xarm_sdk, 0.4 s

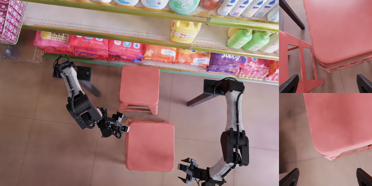R -479 -265 -26, -2 66 -75, 96 -19 -20, 93. L -254 113 -28, -4 -71 -71, -97 20 -15, 93. Camera -273 24 1147, 20 1 -98, 11 -99 1
right.set_servo_cartesian([-479.4, -264.6, -26.0, -165.3, -39.3, 69.5])
right.set_gripper_position(840)
left.set_servo_cartesian([-254.3, 112.5, -28.1, -168.1, -43.7, -110.2])
left.set_gripper_position(842)

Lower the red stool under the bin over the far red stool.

right.set_servo_cartesian([-478.0, -264.4, -46.2, -166.1, -39.2, 70.2])
right.set_gripper_position(847)
left.set_servo_cartesian([-254.6, 113.5, -48.4, -167.9, -43.3, -110.7])
left.set_gripper_position(847)
